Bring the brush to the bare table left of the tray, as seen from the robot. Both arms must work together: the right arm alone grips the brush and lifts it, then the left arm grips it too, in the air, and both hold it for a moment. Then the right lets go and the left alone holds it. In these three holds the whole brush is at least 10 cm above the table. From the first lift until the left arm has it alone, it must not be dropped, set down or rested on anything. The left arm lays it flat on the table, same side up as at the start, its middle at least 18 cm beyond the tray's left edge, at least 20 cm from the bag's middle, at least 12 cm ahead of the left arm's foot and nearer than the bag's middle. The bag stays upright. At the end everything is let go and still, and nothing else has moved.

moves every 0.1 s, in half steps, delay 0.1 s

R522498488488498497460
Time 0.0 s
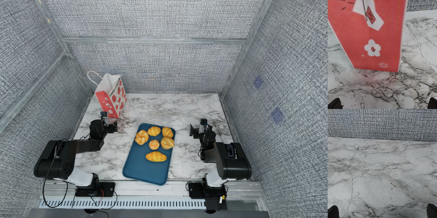C552 R555696374489524596599499511095 L403702380498544590600507499095

R547498475476496497460
R586494455458494492460
R607502440438488489478
R610534423418480491488
R601566405403474496500
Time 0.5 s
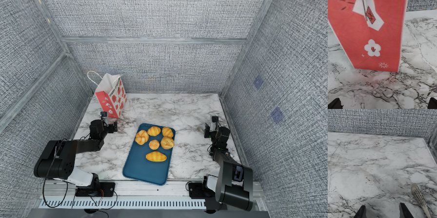C552 R578687370498540592600492505035 L403702380498544590600507499095

R591594390396470500500
R587598382396470503500
R561588392411470505500
R539574404426472505500
R518554424446476503500
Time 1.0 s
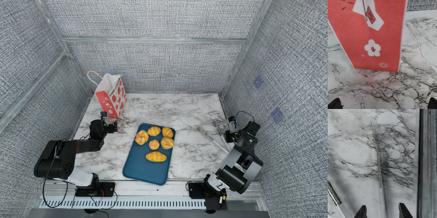C552 R601702355494582557599496517035 L403702380498544590600507499095

R515536443458482502500
R505520463475488503500
R499508476485492502500
R495502482491494504500
R496500488495496504500
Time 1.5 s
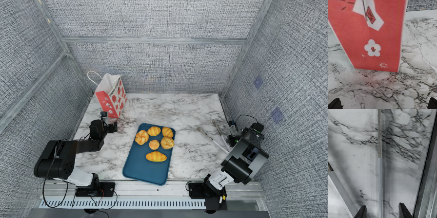C552 R603707349491590542597499524035 L403702380498544590600507499095

R498498492
R499496494
R498498496
R497500498
R497500498
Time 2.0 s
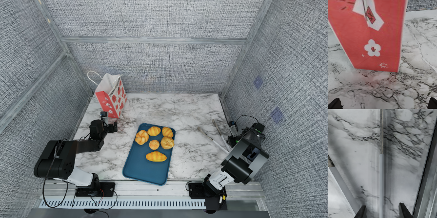C552 R603706348490591541597500525035 L403702380498544590600507499095

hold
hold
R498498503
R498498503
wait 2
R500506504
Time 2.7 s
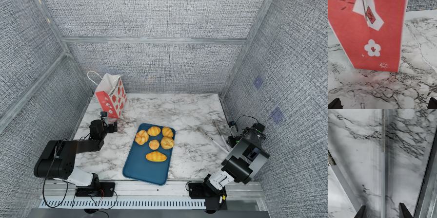C552 R603707348489591540597501525035 L403702380498544590600507499095

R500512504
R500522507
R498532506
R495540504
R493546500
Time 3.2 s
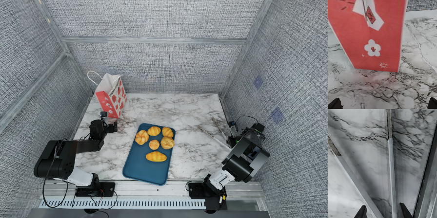C552 R604709349489591541597500525035 L403702380498544590600507499095

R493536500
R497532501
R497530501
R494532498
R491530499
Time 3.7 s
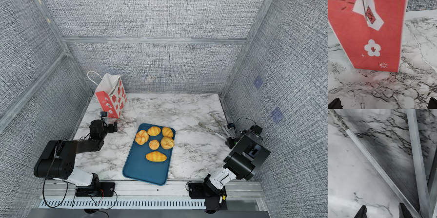C552 R604714349489591541597500525035 L403702380498544590600507499095

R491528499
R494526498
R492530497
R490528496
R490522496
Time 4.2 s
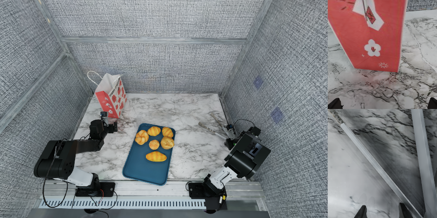C552 R604718349489591541597500525035 L403702380498544590600507499095

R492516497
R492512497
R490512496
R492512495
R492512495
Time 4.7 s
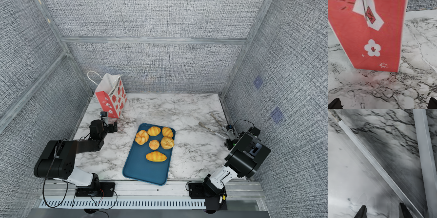C552 R604718349490590542597499525035 L403702380498544590600507499095

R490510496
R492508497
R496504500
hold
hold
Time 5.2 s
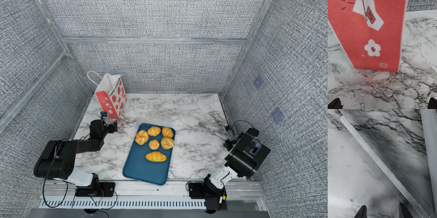C552 R603720348489591541597501525035 L403702380498544590600507499095

hold
R500490500
R498480499
R501458503506504499500
R502438508510506499500
R512416536529516499500
R521406561544524502500
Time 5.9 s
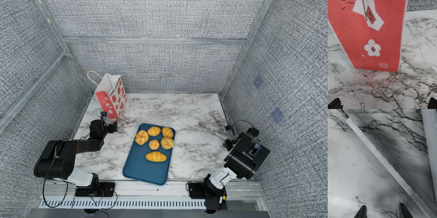C552 R602716349489590543598501522035 L403702380498544590600507499095

R531424586550528503500
R536442604550528503500
R534464600541522502500
R529480589529516502500
R526486567519512500500
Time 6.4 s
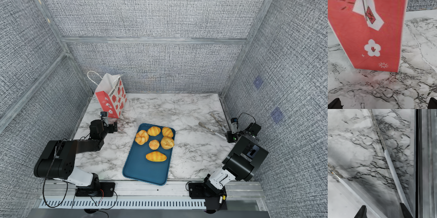C552 R606709363494577564600501508035 L403702380498544590600507499095

R528480553515508498500
R528470542514506492500
R527468532513504491500
R519472522510502492500
R519474519509500494500
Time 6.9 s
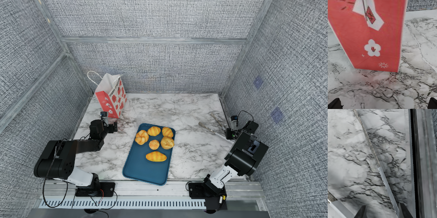C552 R608709368495575566600502505035 L403702380498544590600507499095

R517476518507500493500
R517476518507500493500
R513480513506500494500
R509488508
R505494503
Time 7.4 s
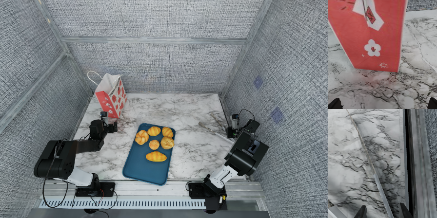C552 R609707370497573568600500505035 L403702380498544590600507499095

hold
hold
hold
hold
R501502506500500500510
R500506512500500500510
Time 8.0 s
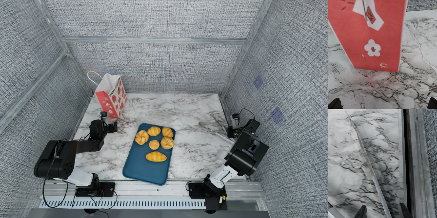C552 R610706370497573569600499505039 L403702380498544590600507499095

R499514521500500500506
R496520526
R498530525
R502534520501500498500
R506526513
